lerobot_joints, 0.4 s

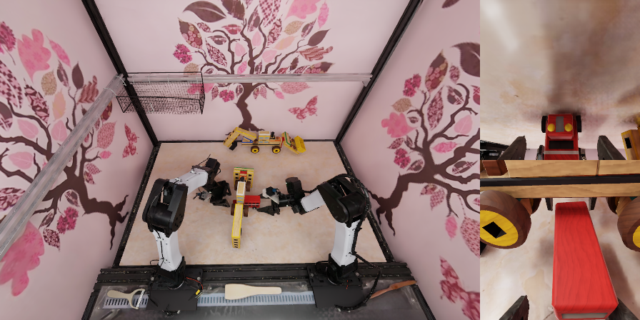R joints 21 115 40 35 -59 -36, 300 -40 39, 7 94 -33, 100 -7 0, 61. L joints -18 110 71 -44 31 -104, 319 110 46, -6 -51 -86, 99 -12 0, 56. Camera -123 63 887, 63 -1 -77, -2 -100 0
{"right_j1.pos": 20.6, "right_j2.pos": 114.9, "right_j3.pos": 39.9, "right_j4.pos": 34.6, "right_j5.pos": -58.7, "right_j6.pos": -36.0, "right_grip.pos": 66, "left_j1.pos": -17.7, "left_j2.pos": 109.7, "left_j3.pos": 70.5, "left_j4.pos": -43.5, "left_j5.pos": 30.6, "left_j6.pos": -103.5, "left_grip.pos": 60}

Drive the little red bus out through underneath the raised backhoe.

{"right_j1.pos": 21.3, "right_j2.pos": 116.7, "right_j3.pos": 40.6, "right_j4.pos": 37.2, "right_j5.pos": -56.6, "right_j6.pos": -33.9, "right_grip.pos": 67, "left_j1.pos": -17.7, "left_j2.pos": 109.7, "left_j3.pos": 70.5, "left_j4.pos": -43.5, "left_j5.pos": 30.6, "left_j6.pos": -103.5, "left_grip.pos": 61}
